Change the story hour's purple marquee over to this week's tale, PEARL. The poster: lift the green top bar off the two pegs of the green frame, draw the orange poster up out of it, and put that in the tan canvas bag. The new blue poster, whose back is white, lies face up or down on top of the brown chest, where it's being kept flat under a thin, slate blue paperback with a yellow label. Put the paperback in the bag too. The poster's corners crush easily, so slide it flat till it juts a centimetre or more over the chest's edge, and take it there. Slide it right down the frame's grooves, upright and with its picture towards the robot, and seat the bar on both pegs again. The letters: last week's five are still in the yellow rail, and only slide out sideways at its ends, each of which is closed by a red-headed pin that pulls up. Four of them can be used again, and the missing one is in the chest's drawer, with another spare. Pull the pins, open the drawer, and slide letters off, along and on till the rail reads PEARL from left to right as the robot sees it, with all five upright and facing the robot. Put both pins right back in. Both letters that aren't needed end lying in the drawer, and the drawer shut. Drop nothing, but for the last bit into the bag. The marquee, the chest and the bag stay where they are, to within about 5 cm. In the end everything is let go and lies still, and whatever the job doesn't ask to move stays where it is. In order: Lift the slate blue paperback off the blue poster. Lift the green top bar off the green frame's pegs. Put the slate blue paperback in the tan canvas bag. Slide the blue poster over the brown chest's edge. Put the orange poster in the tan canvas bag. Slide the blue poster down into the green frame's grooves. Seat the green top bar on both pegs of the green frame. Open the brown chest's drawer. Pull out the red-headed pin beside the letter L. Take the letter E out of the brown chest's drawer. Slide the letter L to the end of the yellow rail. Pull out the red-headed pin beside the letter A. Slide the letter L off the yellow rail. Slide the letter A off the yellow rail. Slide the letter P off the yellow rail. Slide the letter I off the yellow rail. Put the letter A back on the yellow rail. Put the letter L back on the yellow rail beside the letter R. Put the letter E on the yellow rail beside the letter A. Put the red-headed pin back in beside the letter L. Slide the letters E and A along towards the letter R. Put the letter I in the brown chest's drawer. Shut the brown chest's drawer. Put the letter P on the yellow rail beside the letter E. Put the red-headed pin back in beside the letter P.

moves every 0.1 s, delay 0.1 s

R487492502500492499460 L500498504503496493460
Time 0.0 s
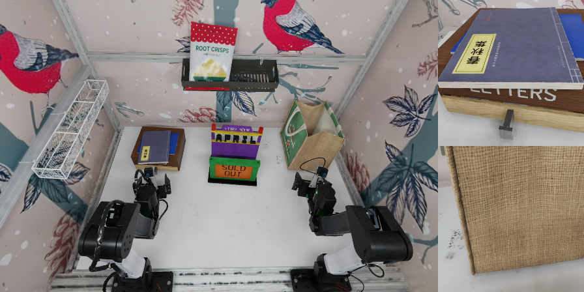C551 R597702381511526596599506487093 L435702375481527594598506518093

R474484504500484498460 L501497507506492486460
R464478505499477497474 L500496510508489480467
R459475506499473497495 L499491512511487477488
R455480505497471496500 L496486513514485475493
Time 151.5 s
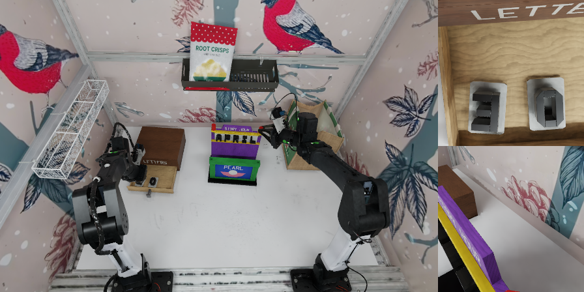C551 R543665410426533559562500578017 L420708377503595532599500490036

R501471497 L489523516497507500500
R501474497 L494516507498505500500
R501474496 L497514501499504500500
R501473496502500501490 L499513497500503499500
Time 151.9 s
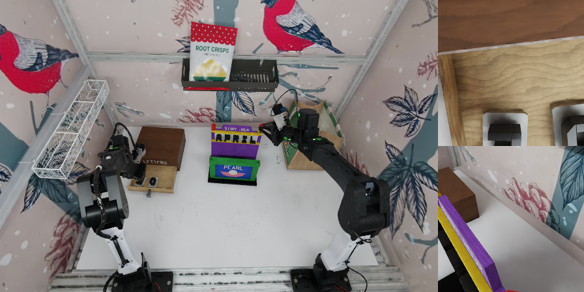C551 R543661410426534558562501578017 L416715381504596527599500485036

R501474496 L499512497
R501475498502500500490 L499515495
R501475499501500500490 L500518494
R501478499 L500520494498501498500
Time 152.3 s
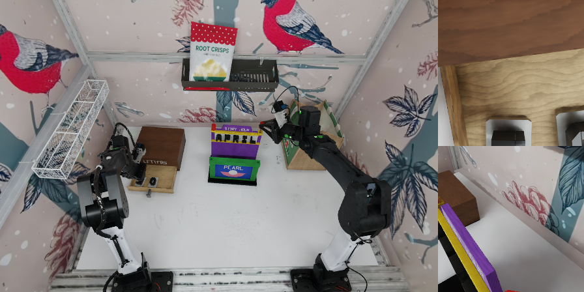C551 R543657411426534558562501578017 L416716383504596529599501484036

R500486498 L501520494
R501495497 L501520494
R501496497 L501519494
R500495498 L501516494
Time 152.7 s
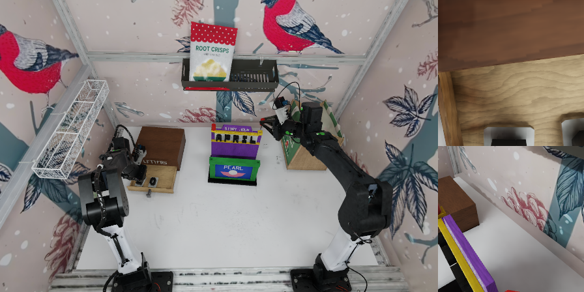C551 R543654411426533559562501578017 L416719383504596529599501484036

R500494498 L501513494
R500493498 L501510495
R500492498 L501509495499501498500
R500494498 L501508495
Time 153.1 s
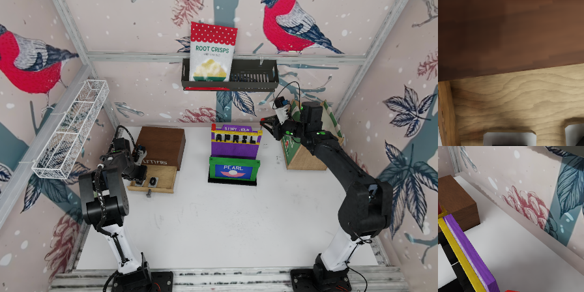C551 R543654411426534558562501578017 L416720383504596529599501484036

R500495499 L501508495
R500495499 L501509495
R500495499 L501509495
R500495499 L501509495
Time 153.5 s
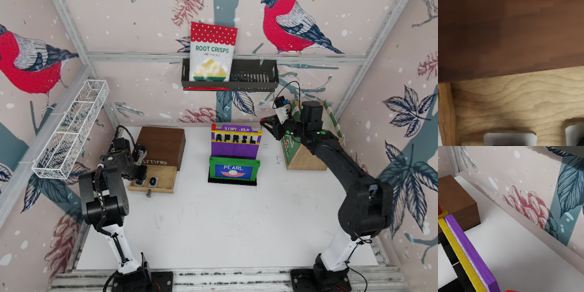C551 R543654411426534558562501578017 L416720383504596529599501484036

R500496499 L501508494
R500496499 L501506495
R500497499 L501503497
hold
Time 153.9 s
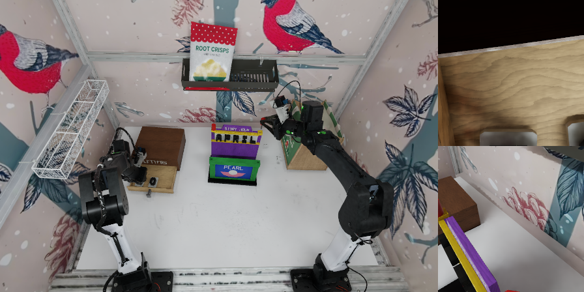C551 R543653410426533558562501578017 L416722382505596528599499484036

hold
hold
hold
R512502491 L500500500500500501464
